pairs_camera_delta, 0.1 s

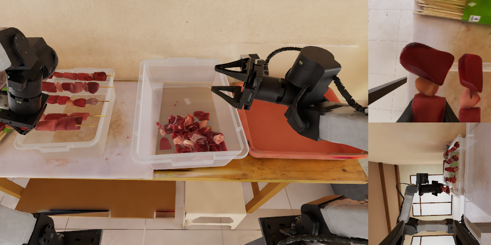R 80 -101 460, -96 -23 16, -1 62 79, 60. L -409 10 505, -51 58 64, -6 -77 64, 30. Camera 570, 2 -61 -79

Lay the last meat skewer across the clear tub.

R: position x=+0 y=+0 z=+0 rotation rx=-0.1 ry=+0.0 rz=+0.0 grip=+1 | L: position x=+3 y=+17 z=+29 rotation rx=+1.7 ry=+0.3 rz=+1.9 grip=-30
